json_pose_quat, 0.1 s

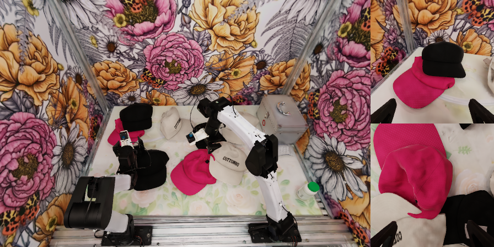R 353 -38 138, -11 21 -97, 92 38 -2, 93. L 387 340 134, 94 27 -21, 27 -96 -2, 93. Camera -133 58 866, 65 0 -76, -2 -100 -1
{"right": {"position": [0.353, -0.038, 0.138], "rotation": [0.104, -0.552, -0.826, -0.055], "gripper": 0.093}, "left": {"position": [0.387, 0.340, 0.134], "rotation": [0.092, -0.770, -0.101, -0.624], "gripper": 0.093}}

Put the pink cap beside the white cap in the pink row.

{"right": {"position": [0.347, -0.032, 0.109], "rotation": [0.110, -0.552, -0.825, -0.061]}}
